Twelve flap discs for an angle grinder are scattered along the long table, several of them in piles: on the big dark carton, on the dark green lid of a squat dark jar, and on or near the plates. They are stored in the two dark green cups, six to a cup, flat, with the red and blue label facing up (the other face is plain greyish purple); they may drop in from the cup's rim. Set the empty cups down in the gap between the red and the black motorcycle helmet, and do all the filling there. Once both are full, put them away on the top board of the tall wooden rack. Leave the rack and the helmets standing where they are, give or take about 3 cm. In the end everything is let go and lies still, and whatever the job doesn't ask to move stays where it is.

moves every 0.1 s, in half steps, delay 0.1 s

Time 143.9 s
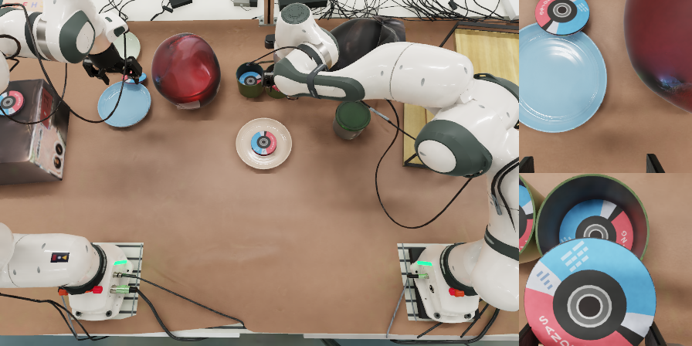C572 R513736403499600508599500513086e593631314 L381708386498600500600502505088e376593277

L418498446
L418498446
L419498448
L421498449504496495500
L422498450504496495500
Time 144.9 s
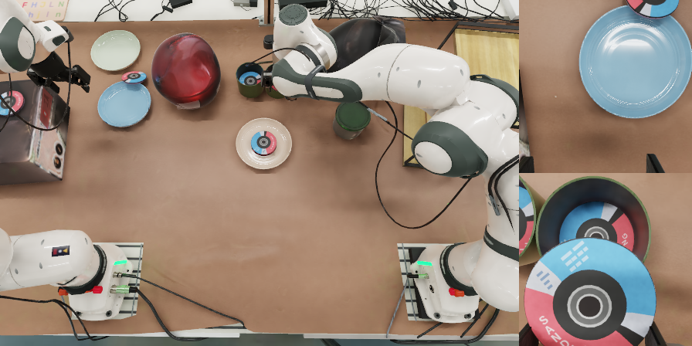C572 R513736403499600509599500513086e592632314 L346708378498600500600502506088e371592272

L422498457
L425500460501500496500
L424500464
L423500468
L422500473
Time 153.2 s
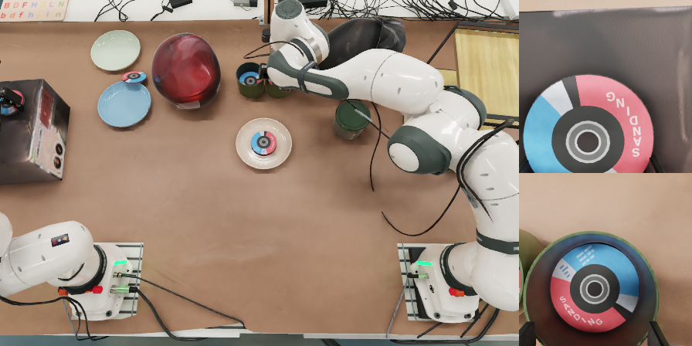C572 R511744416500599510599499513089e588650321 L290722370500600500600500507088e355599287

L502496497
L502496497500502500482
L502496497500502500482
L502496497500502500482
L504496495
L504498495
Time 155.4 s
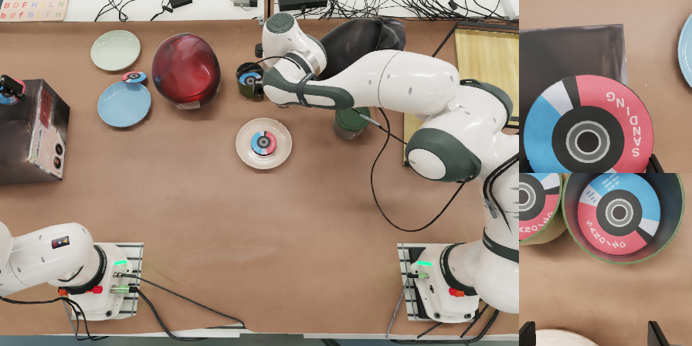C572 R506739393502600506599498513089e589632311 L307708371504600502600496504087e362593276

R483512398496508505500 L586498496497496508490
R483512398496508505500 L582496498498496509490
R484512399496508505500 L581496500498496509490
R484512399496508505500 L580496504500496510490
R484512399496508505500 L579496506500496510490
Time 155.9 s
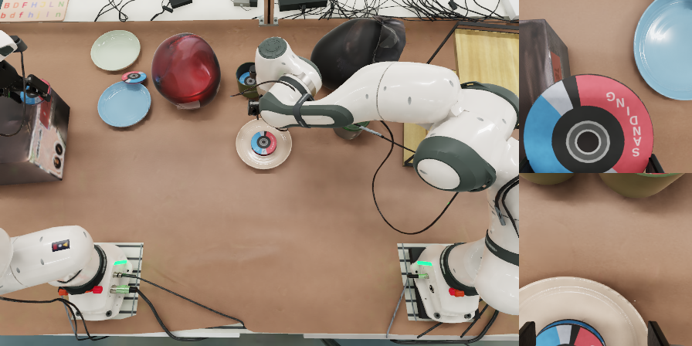C572 R502743374502600503599497511089e588626306 L328707370505600500600495504087e367591270

R483512401496508505500 L579496508500496510490
R483514401496508505500 L578496510501496511490
R482522405496510505500 L580496511503496510490
R483530408496510505500 L579496513503496510490
R487536429496510505500 L580496514503496510490
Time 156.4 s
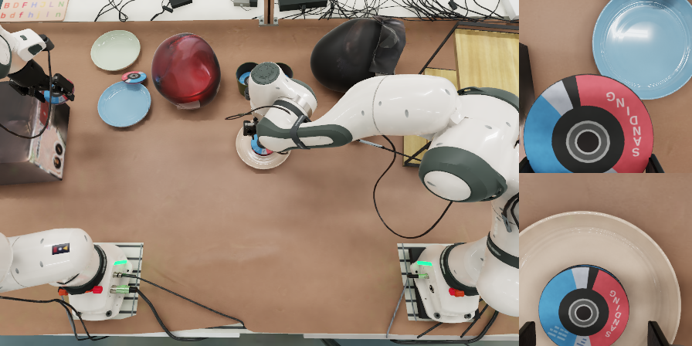C572 R499748359503600501599497510089e587624302 L344707371504600499600496504087e371590267

R489540446498508506500 L579496516503496510490
R493526469498508506500 L582496518504494508490
R492516484498506506500 L582496518504494508490
R491508493499506507500 L581496520504494508490
R489504494499506507500 L584496522505496506490
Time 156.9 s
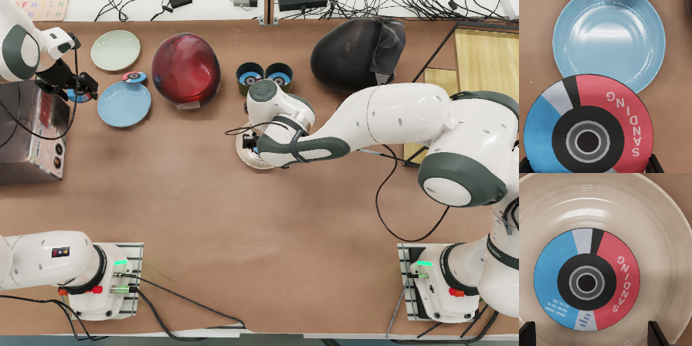C572 R499752352503600500600497509089e585623300 L362707372503600499600497504087e374590265

R489504494499506507500 L586496523505496506490
R489504494501506506500 L584496525505496506490
R492504494499506504500 L586496526505494506490
R495502494 L588496527504494505490
R498500496 L587494532505494504490
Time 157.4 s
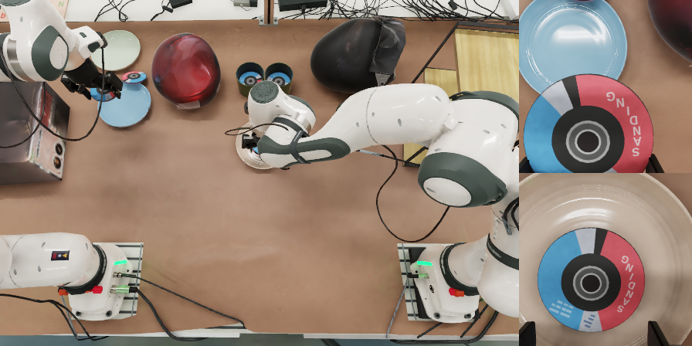C572 R498753352501600500600499507089e585623300 L380707373502600499600498503087e376590265

L587494537505494504490
L591494543505494504490
L591496545505494504490
L596500549503496502490
L596504552
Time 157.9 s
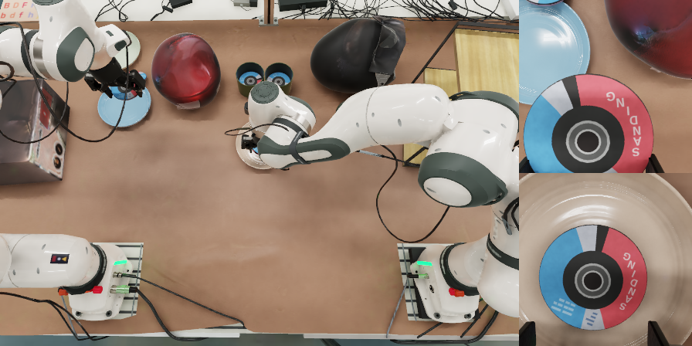C572 R498753352501600499600499506089e585623300 L398705375501600502600499503087e379590266

L597508555
L597510558500494503490
L597510558499494504490
L596510556499494504490
L594510555499496504490
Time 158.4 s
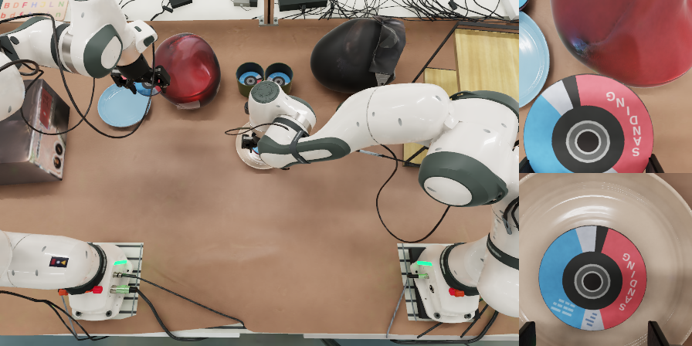C572 R498753352501600499600500506089e586623300 L415704378503600502600497503087e381592271

L594510555499496504490
L592510554499496507490
L594512555499496507490
L598516556499494507490
L598518556499494504490
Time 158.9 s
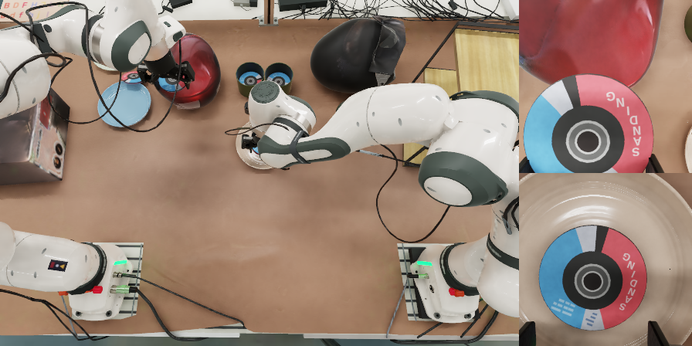C572 R498753352501600499600500506089e586623300 L434704382502600503600498502087e385595280

L597526558499494504490
L596532559499496504490
L593536559501494506490
L593544559501494506490
L593552557501494506490
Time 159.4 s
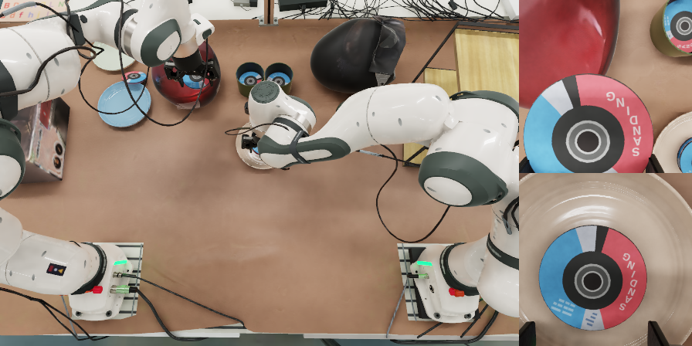C572 R498753352501600499600500506089e586623300 L449708386502600503600498502087e389600289

L590556557499494504490
L588562556499494504490
L587566557502494504490
L584568558502494504490
L584570558502494504490
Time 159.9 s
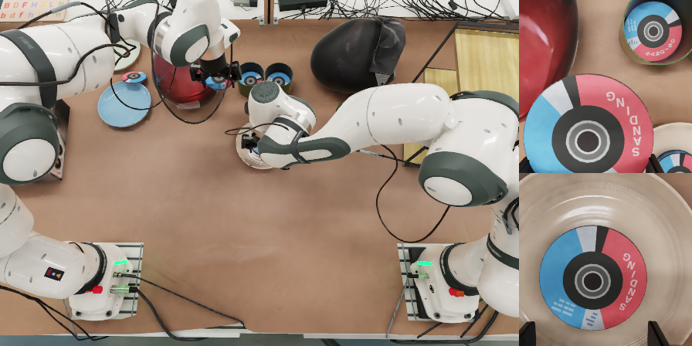C572 R498753352500600499600500506089e586623300 L465717391502600502600498501087e396609300

L585570561502494504490
L580570560504494505490
L558556553504492505490
L548552552504492505490
L536548551504492505490
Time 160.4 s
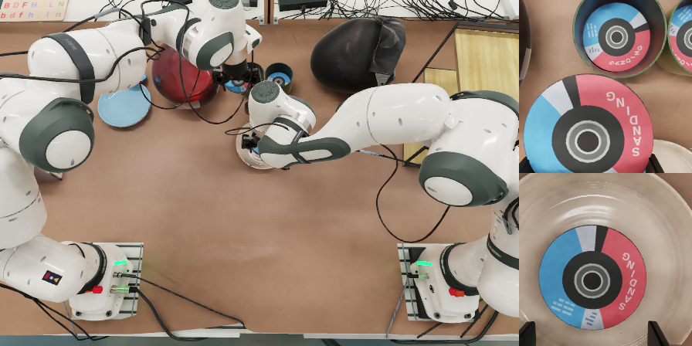C572 R498753352501600499600500506089e586623300 L477725394503600502600497501087e402618307

L531544552504492505490
L529542548502492507490
L523538543504492508490
L518536542505492506490
L514534541505492506490
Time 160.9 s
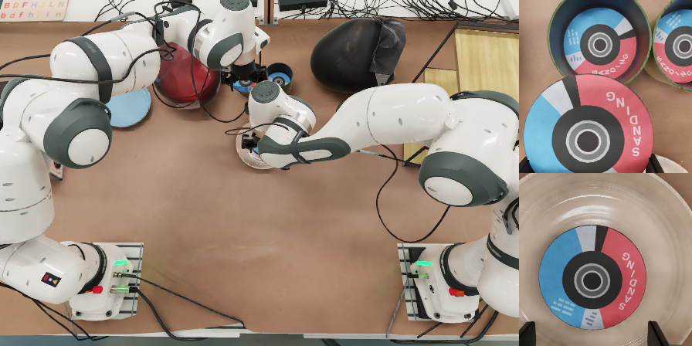C572 R498753352501600499600500506089e586623300 L482730397503600501600497501087e406624311

L511534539505492506490
L508534539505492506490
L508536539505492506490
L509536537504492505490
L506530535504492505490
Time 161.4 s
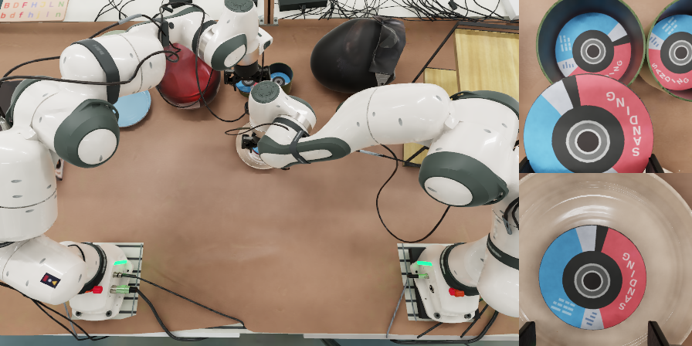C572 R498753352501600499600500506089e586623300 L484732399503600501600497501087e408627312

L504526531504492505490
L502524530505494506490
L501520528504494508490
L500520526504494508490
L499520527505494506490
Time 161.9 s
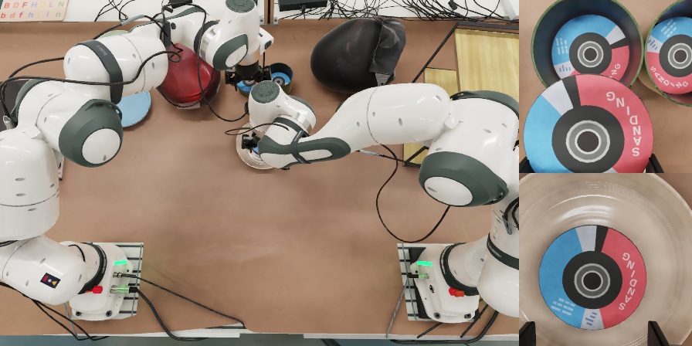C572 R498753352501600499600499506089e586623300 L483733400501600502600499502087e409629313

L505520526505494504490
L506512522503494502490
L507502518
L503492512
L501488506
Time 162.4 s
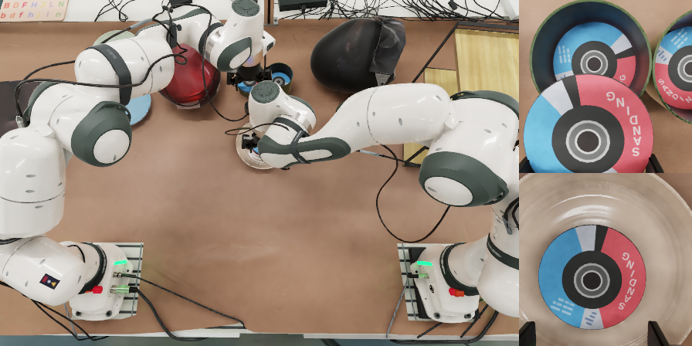C572 R498753352501600499600499506089e586623300 L484736403499600503600500504087e410633315

L498490499
L498494496
L496498495
L496498495
L496498495
L496498495
L496498495
L496498495
L496498495
L496498495
L496498495
L496498495
L496498495
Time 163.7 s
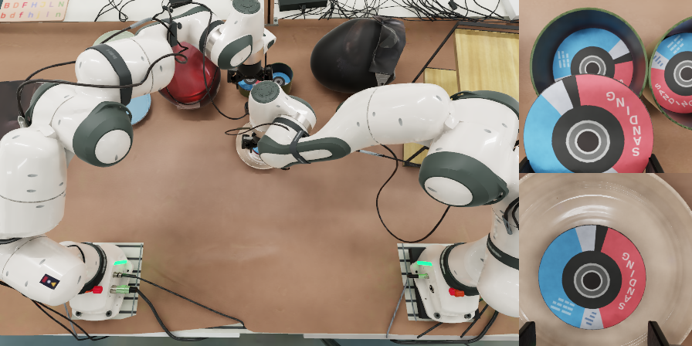C572 R498753352501600499600499506089e586623300 L484735403499600503600501504087e410633315

L497498498
hold
hold
hold
hold
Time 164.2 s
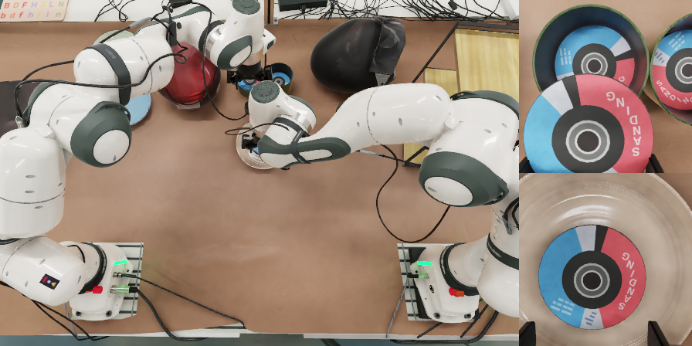C572 R498753352501600499600499506089e586623300 L484735403499600503600501504087e410633315

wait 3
L502504524
L500506548500500497490
R497518500 L503512568
R497536500 L506518581
R497546500 L512530573498504496490
R496552502 L515538562498506496490
R489548507 L517540543498506496490
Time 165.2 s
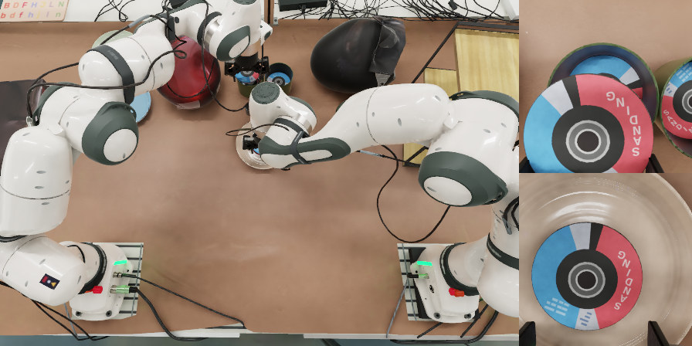C572 R499755351502600498600498506089e585624301 L482736413499600504600501507087e411639318

R484542511 L515538529497506498490
R482532517 L514530521497506498490
R480526522 L513526515498506499490
R478524526 L514522511498508499490
R476524527 L513520510498508499490
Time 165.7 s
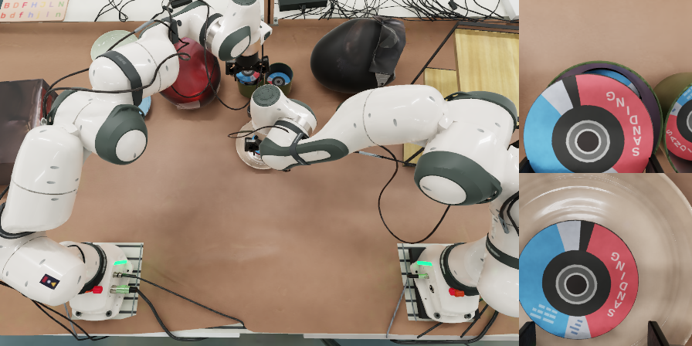C572 R500757352503600498600498506089e585625301 L482740415499600504600500507087e412645320

R477526523 L513518510498508499490
R477526520 L511516511498506499490
R478526516 L513514513498506499490
R478524516 L513514513498506499490
R479524514 L511514511498506499490
